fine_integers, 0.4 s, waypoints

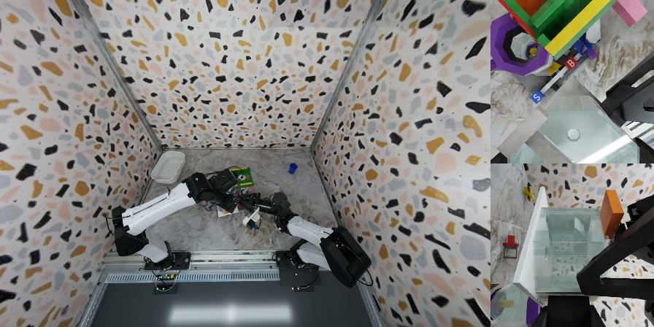R 207 -36 216, 28 96 -2, 3 2 100, 32. L 197 24 235, 30 -22 -93, -53 -85 3, 93. Camera -138 -48 898, 64 -2 -77, -1 -100 1
20656,-3613,21638,3239,21043,20616,3199,19740,2385,23462,28478,-8059,5395,9261

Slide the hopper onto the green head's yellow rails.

20546,-3635,20954,3351,21356,20554,0,19030,2979,25523,28580,-8049,5348,9420
